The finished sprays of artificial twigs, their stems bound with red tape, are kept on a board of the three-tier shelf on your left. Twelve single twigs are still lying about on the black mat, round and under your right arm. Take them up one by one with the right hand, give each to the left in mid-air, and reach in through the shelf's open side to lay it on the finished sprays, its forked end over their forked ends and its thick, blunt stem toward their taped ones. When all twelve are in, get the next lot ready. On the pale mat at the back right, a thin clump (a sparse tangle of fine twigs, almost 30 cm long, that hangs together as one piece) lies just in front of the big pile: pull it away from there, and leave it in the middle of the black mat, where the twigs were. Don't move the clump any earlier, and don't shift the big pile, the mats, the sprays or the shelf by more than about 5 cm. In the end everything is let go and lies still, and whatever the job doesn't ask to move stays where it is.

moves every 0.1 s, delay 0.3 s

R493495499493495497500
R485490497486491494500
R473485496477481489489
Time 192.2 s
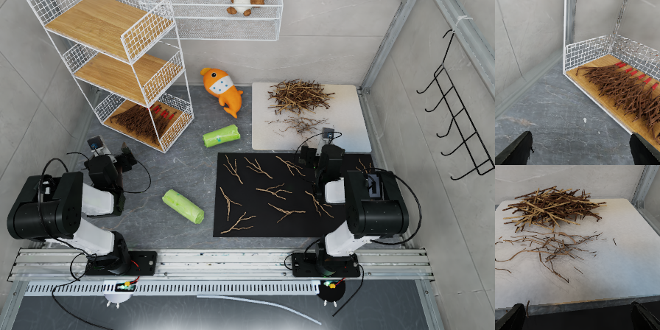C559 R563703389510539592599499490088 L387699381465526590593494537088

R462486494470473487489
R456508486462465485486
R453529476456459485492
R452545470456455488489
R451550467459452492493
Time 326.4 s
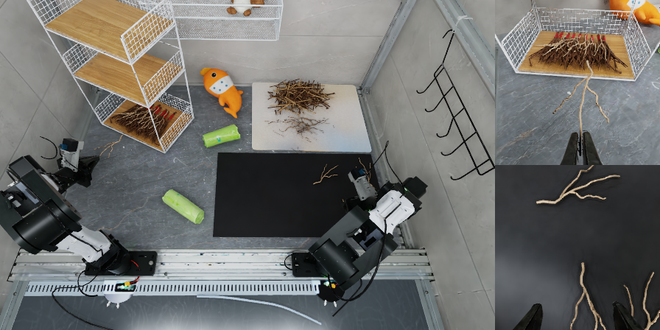C559 R584707338483587547595501532058 L379698371536542584592500461004

L501502499
L501502499
hold
hold
hold
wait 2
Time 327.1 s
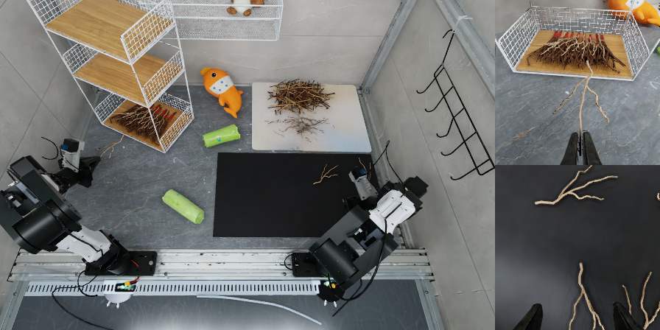C559 R584707338483587547595501532058 L380698371536542583592500460004

R500507503491496496479 L502501514
R500513507482491491479 L505502528
R500524510473487487488 L507503552
R504532509469486484500 L503501570501498503497
R508534503476492486500 L498495586503496506497
R511531499485497488500 L494490593505495507497
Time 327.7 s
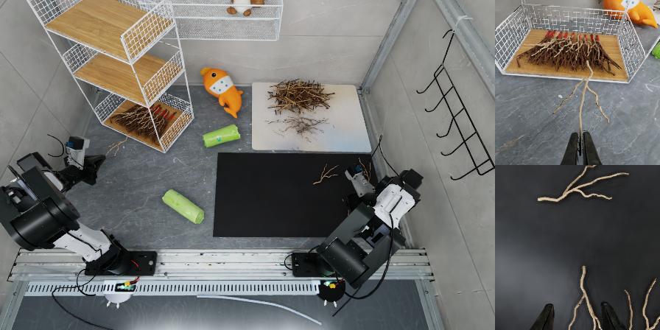C559 R581712341482594529590503544038 L387702378542544579589494456004

R511522496493501491500 L494492589506493507497
R508518496497501494500 L495496583505493506497
R503514494497501496500 L494503562504493504497
R500511494497500498500 L493506546504493504497
R499508494497500498500 L491507530504494503497
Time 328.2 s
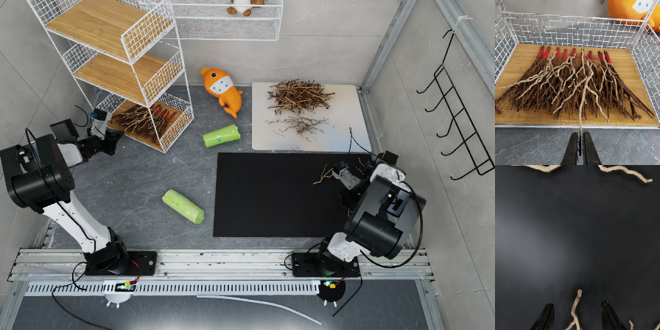C559 R584720343491599514588501548038 L392705410543546578588496453004

R498507494497500499500 L491505523505495504497
R498506493497500499500 L491498519506496504497
R497506493497499499500 L490497514504495504497
R497506493497499499491 L490497511503495503514
R498504496498499500491 L490497510503496503513
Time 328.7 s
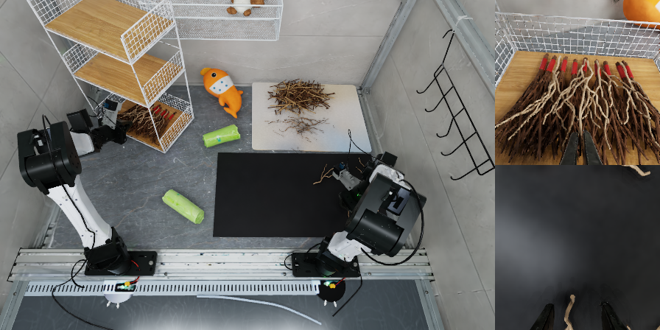C559 R585721343492599514588500547038 L393709417541545579589497455004

R500502498499500500495 L490496510503496503510
L491495510504497503500
L492494509504497503500
L494494507503498503500
R500500499500500500480 L496495504
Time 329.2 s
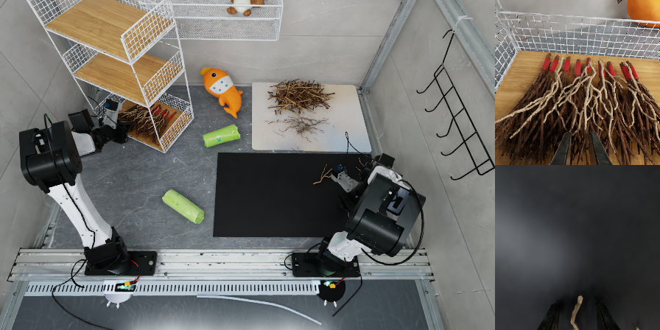C559 R584722342493599512588501548030 L392710419539545580591498458016

R500500499500500500480 L498497502
R499500499500500500489
hold
hold
hold
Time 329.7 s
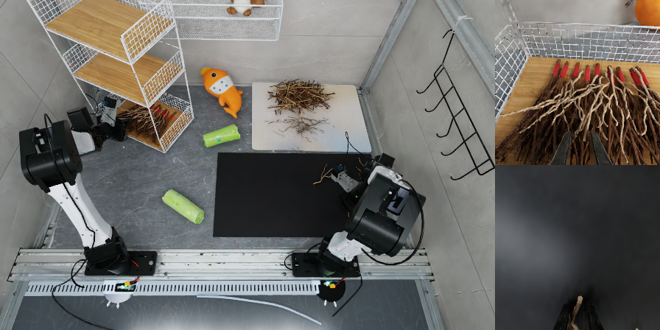C559 R584722342493599512588501548011 L390708420536544582591501459016

R500500499500500500489 L495493487
R500500499500500500489 L490487475
R500500499500500500494 L494477455500503500500
R500500499500500500494 L497466440501505501500
R499487500500500500494 L520464436502511502505
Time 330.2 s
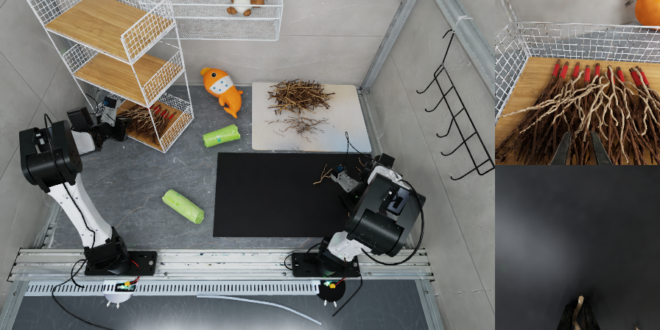C559 R584722342493599512588501548007 L390709419536545582591501459016

R498473500 L542470437502515503505
R488455504500504501494 L563483438500519503506
R481439511502508501494 L575491439499521503500
R461443517502515502494 L580493441500522503506
R445454515500522505494 L577493440501521503500
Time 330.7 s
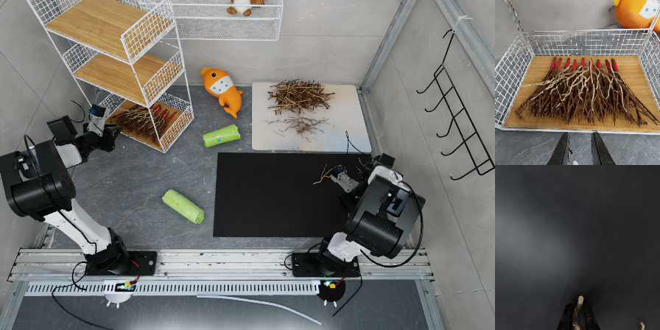C559 R583718341493599510588502547007 L394695398539544581588508453021

R431470515498530507494 L573495439502519503505
R429478518498536507494 L570497439502517503500
R429479524500541507494 L566501439501515503505
R431479530502543507494 L563503440501512502500
R431480533503545507494 L558506441500510502505
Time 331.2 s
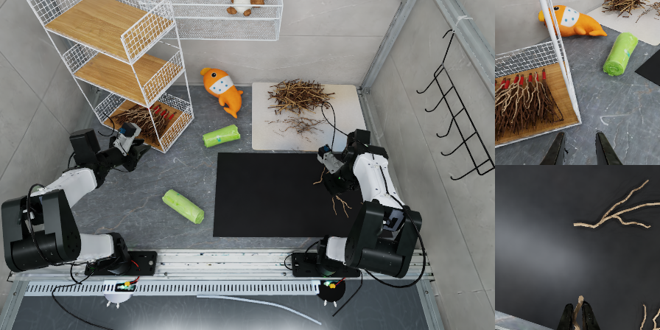C559 R561703348492599513594503535007 L425690376558542570571517431028

R429480535504545507494 L555508443499508502500
R428480538505544508494 L542510455498504502500
R427479539506544509494 L530512465497500502500
R427479539506543509494 L510514484496495502500
R426479538506542509494 L498514496496493502500
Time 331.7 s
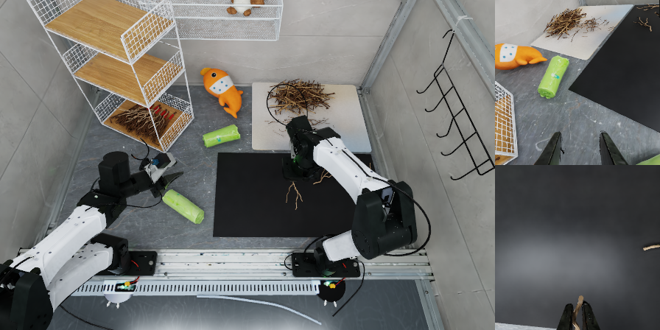C559 R527698358492599514599509490007 L456686350574538556549527417034

R426479536505540509494 L492513502496493501500
R429480533504539509494 L493511500496495501500
R442483527503534508494 L494510498497497501500
R455486522502529506494 L495509498497497500500
R477489513502520503494 L497509497497498501500
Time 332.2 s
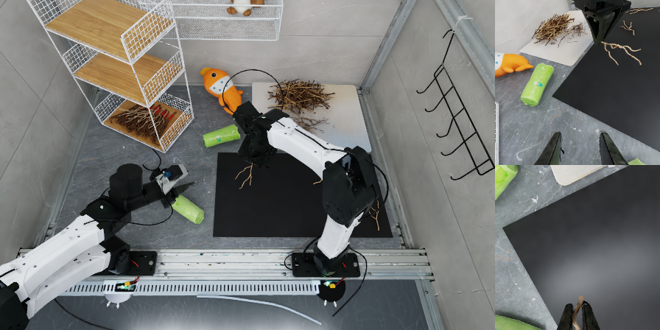C559 R499694369490597520587518454007 L458686348572539558551527419034

R492491508502513501494 L498506498
R500493504502508500494
R500492505503505500494
R499492506503503500494
R498492506503501500494
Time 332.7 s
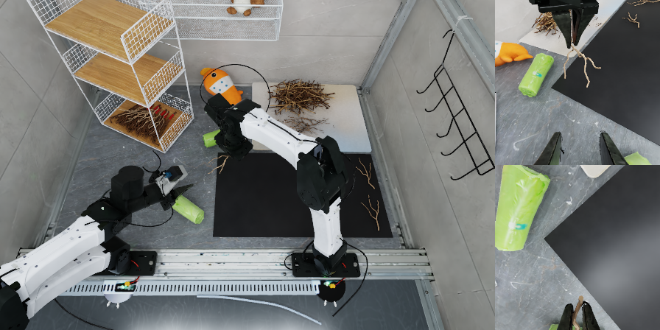C559 R488693373491597522574521436007 L456690347569542559554524419034

R498493505503501500494
R498496504
hold
hold
hold
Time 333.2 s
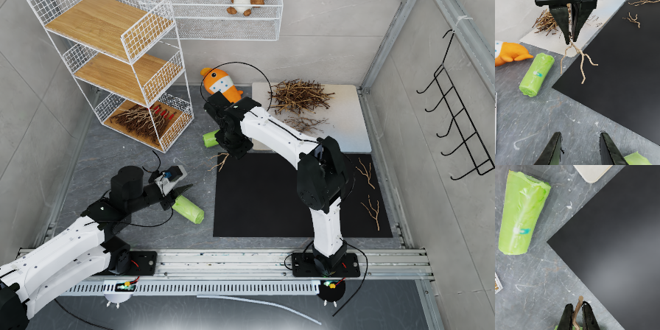C559 R488691375492596525572523434007 L456690347569542559554524419034

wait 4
L509501506501500499500
L518502511
L529501520502500497500
L534499528503498496500
L532486531506497494500
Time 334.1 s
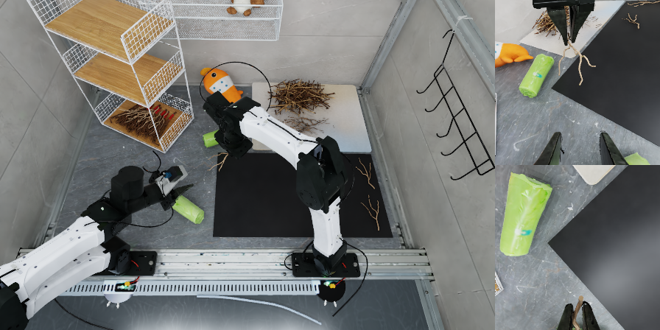C559 R488691375492596525572523434007 L459690347570542558552525418034

L530474531509496492500
L526466529511496490500
L523472525509497492500
L515480518506498494500
L510483514505498495500
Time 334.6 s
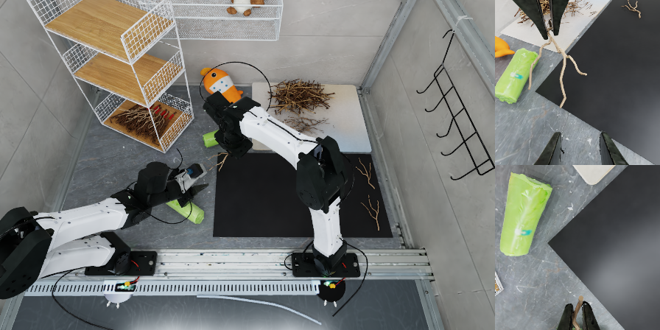C559 R488691375492596525572523434007 L470696354569545556552523418034

L506484510504499496500
L505486508504499496500
L505487507503499497500
L505488507503499497500
L504490506502499498500
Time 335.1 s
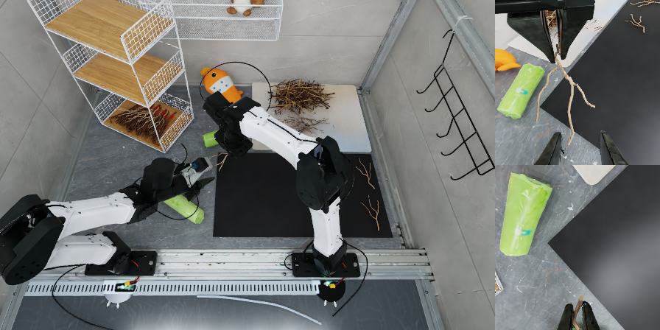C559 R488691375492596525572523434007 L472695356570543557553523418034

L503494504
L501498502
hold
hold
hold
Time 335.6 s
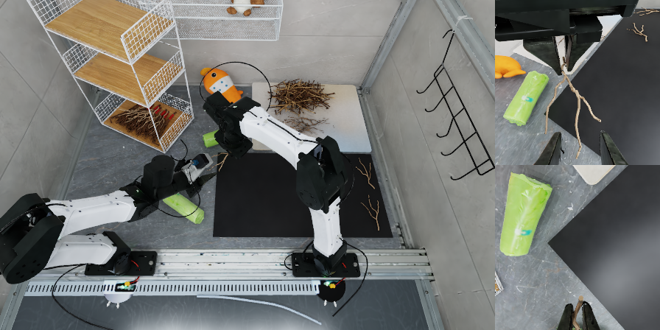C559 R488691375492596525572523434007 L473691358570540559554524419034

hold
L500500500500500500466
L500500499500500500466
L500500499500500500485
L500500499500500500495
L500500499500500500495
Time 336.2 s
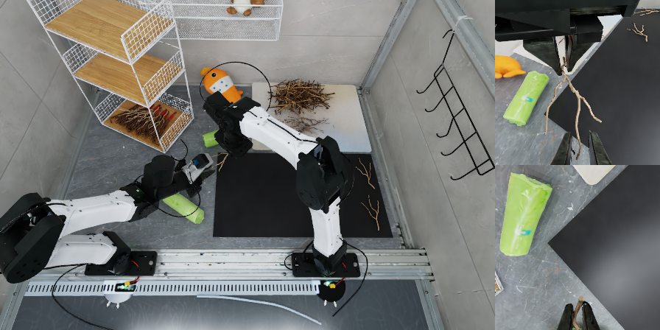C559 R488691375492597525572523435007 L473692359570540559555524420006

L500500499500500500495
hold
hold
R499500500500500501522
R499500500500500501522
R499500500500500501516
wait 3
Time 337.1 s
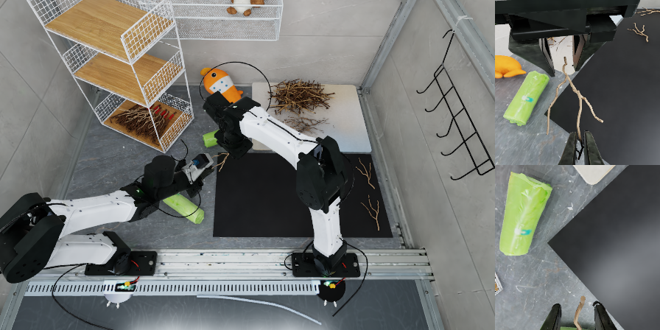C559 R487691375492596525572523435027 L473692358570540559555524420006

R508490501500497499500
R516479502500495498500
R529478501500483496500 L485501497
R540480499500473494500 L472501493500498500495
R548491495500460491507 L448505492498495500495
R551501489500451489507 L431512493495492500495
R551511486499444488508 L419518493492489501495
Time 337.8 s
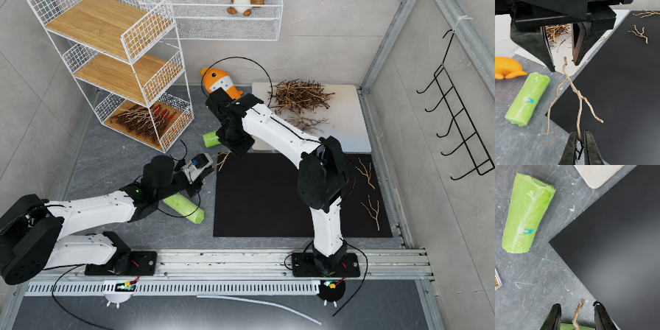C559 R493687376490597524581522445028 L469689358570536561557524421006

R546513488500441490500 L422524485489491500495
R542511491501439493506 L430529475487492499495
R541509492503438494500 L437532467485493498495
R540508492503437496506 L446533464484494495495
R540509492503437497500 L453531466484494492495
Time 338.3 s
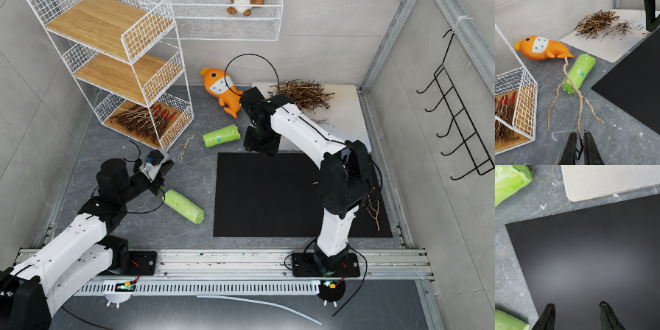C559 R512692372492599513599509494038 L436686360553533578576524439006

R540510492503436498506 L454531480484497489495
R540511491503436499500 L453522495488500487495
R540511489504436500506 L453512518493504488495
R539511489504435501500 L453502533500507491495
R539511489504435503505 L464494539506508497495
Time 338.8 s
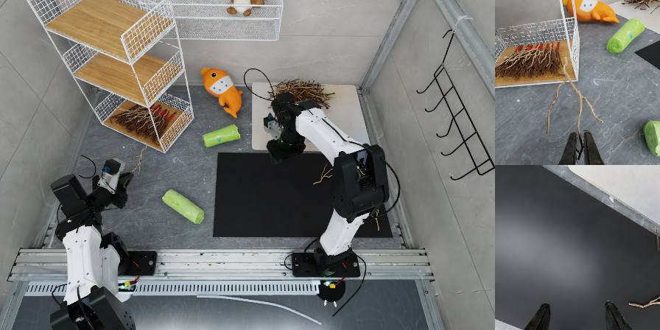C559 R532699370490599505576505564048 L403698354536546581590505457006

R538511489504435503500 L469489539509507499495
R537512488503436504506 L484490524508505500495
R536514486502437505500 L496494511505504498495
R529513487501445505500 L504496502504504497495
R524513486499453505500 L505497499502503496495
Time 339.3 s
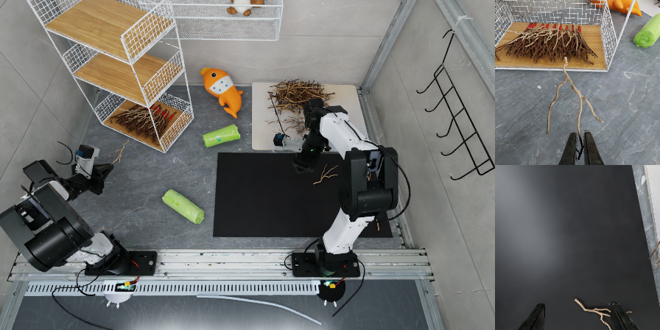C559 R548704368488599500524503597055 L389699367541546579589500454006

R511510486498467505500 L505498499502503496495
R503506487498478505500 L506499499501503496495
R497503488497488504500 L505499499501503496495
R496503488496493504500 L504500499500502497495
R497503489496496503500 L502500499
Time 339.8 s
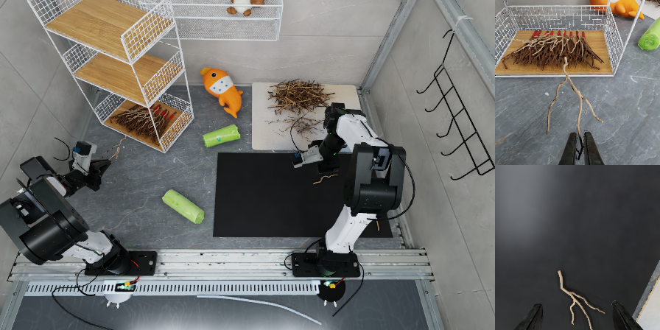C559 R559707367486599497474499596057 L389698368543543579588501452006

R497502489496497503500
R498502489496498503500
R499501491496500502500
R499501494
R499500497
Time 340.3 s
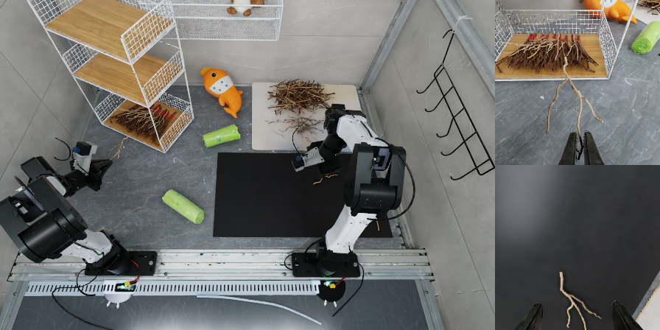C559 R558708366484599495469500595057 L390698368545542579587500450006

hold
hold
hold
hold
hold
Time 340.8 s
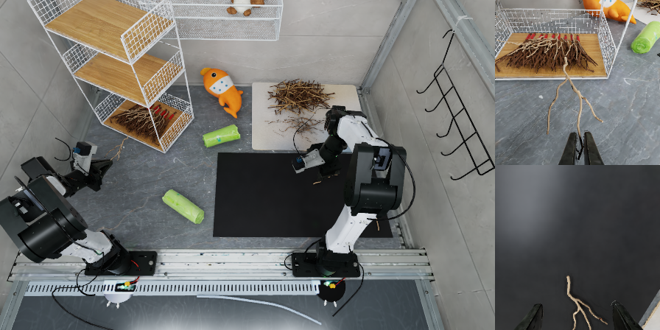C559 R558708364483598493469502595057 L390698368545542579587499450006

R506506500501500499480 L505502513500501500495
R511512499501500498480 L510504527499502500495
R516523498502500497489 L518506551499504501495
R520530500503500496500 L522506568499505503495
R517532503504499496500 L521506579500503504495
R513529507505498496500 L519504583501502505495
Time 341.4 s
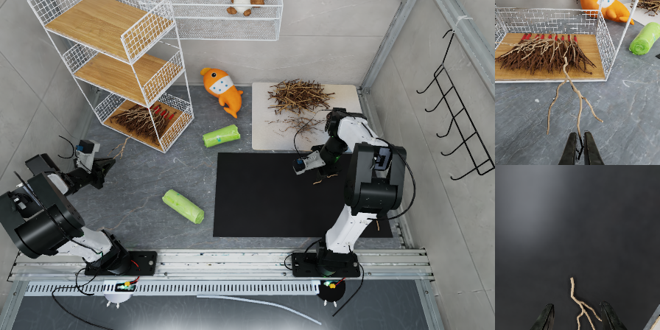C559 R559711362483598491470503595038 L395700373550543575584496446006

R508522510505497496500 L515503571502500504495
R507516511505497497500 L512502560502499504495
R506509510505498497500 L505501535501497503495
R506505508504498497500 L500500519501496502495
R505502505503499497500 L498500507501496502495
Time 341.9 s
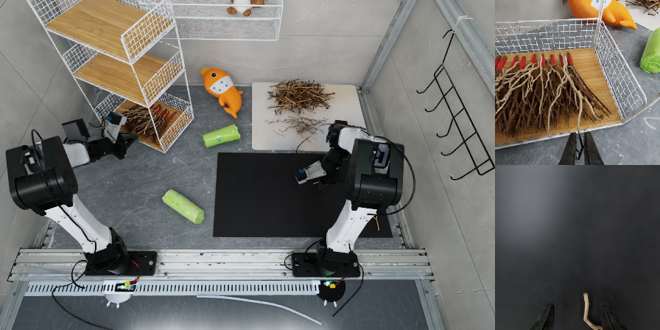C559 R562721361484598491471504595038 L405703401557545569578497437006

R505502505503499497500 L498500505501497502495
R505502505503499497500 L499501504501498502495
R505502505503499497500 L499501504
R505502505503499497500 L500501503
R505502505503499498500 L501501502
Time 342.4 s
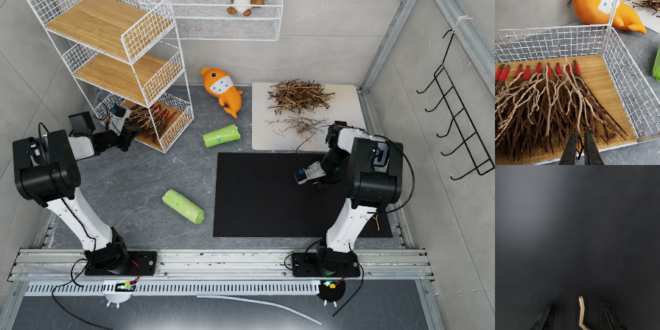C559 R562722362484598492470503595038 L405703405556545570579498439006

R504502505503499498500 L502501501
R504502504 L501502500
R504502504 L501502499
R504502504 L500502499
R504502504 L500502499
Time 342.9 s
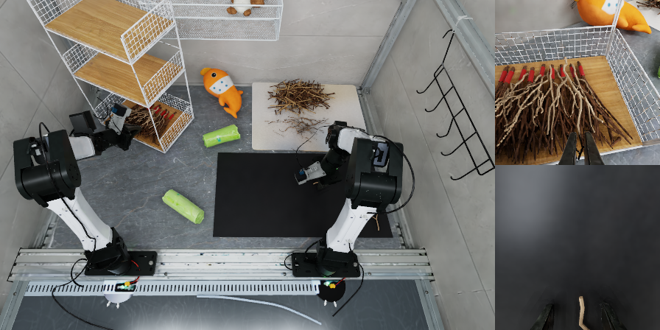C559 R562722362484598492469503595038 L405703406554545571580500440006

R504501504 L500502499
R504501504 L501501499
R503501504
R503501504
R503502503
R504502503501500498491 L504504505498500500495
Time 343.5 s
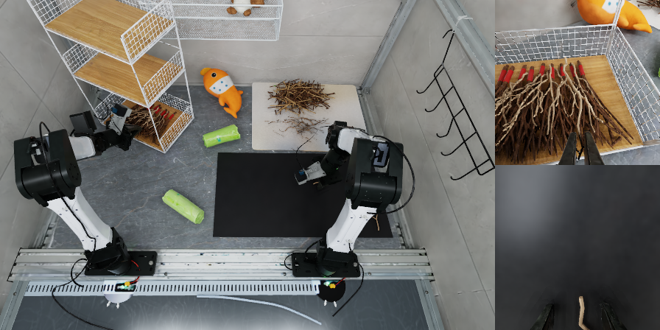C559 R562722362484599493469502595036 L405704406554546571580500440006

R504501504501500498491 L507508511496500501495
R504501503501500498475 L507511514496500502495
R503501500500500499480 L504510514496499502495
R502501499499500499479 L500509509497498502495
R501501499499500500489 L498510507
R500501499499500500492 L498506505
R500501499499500500492 L498502505
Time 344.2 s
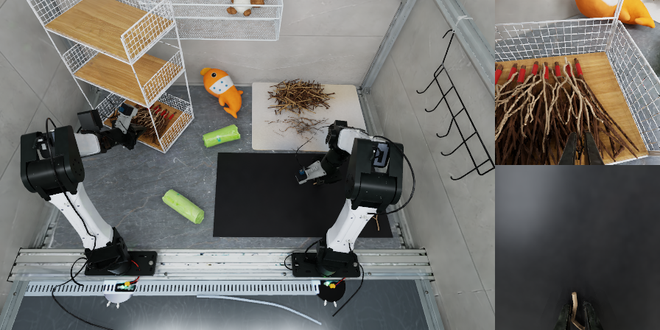C559 R563722363486599495469500595008 L408708409554549568579498439006

R499487499499502500492 L497500504500499501514
R498474499 L497500504500499501511
R488455501499513500492 L498500504500499500508
R476438502499524500492 L498499504
R463438502499538500492 L492491494
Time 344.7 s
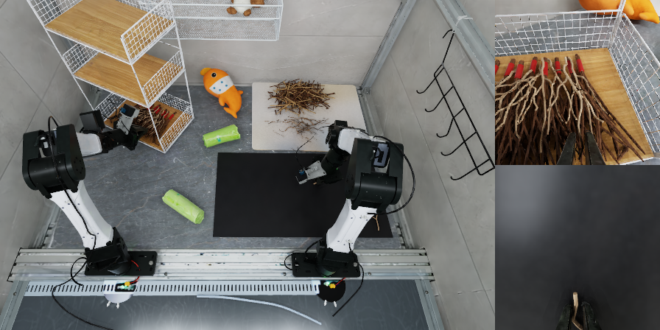C559 R564722363488599494469502595008 L408710409553550568579498439017

R453447499497548501492 L486486484
R451465496494556502492 L483476467501501501500
R451475496494561503492 L482465452503502501500
R452478500496563503492 L501461443506506501504
R452478503498564503492 L519464442507509501500
